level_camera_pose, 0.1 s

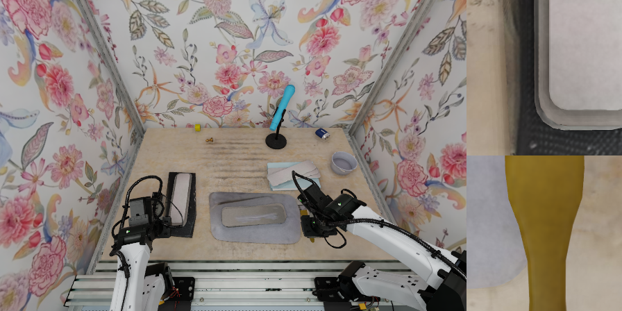R 267 766 287, -1 99 16, 100 0 4, 17. L -260 770 315, -1 87 50, 100 0 2, 39. Camera 863, 0 77 64, 100 1 0
R567692322499599516600500504017 L435693329499587550600500502039

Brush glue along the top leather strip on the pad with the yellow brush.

R578699330502597524600499497012
